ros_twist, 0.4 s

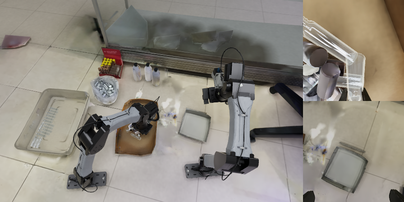R 270 -350 313, 45 0 -89, 2 -100 0, 92. L 239 2 36, 0 1 -100, -66 -75 0, 16. Camera -143 -40 989, 52 -2 -85, -8 -100 -2

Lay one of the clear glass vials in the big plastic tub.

right_twist: {linear: {x: 0.000, y: 0.000, z: 0.000}, angular: {x: 0.00, y: 0.00, z: 0.00}}
right_gripper: {position: 0.092}
left_twist: {linear: {x: 0.004, y: 0.039, z: 0.105}, angular: {x: 0.00, y: 0.02, z: -0.03}}
left_gripper: {position: 0.009}
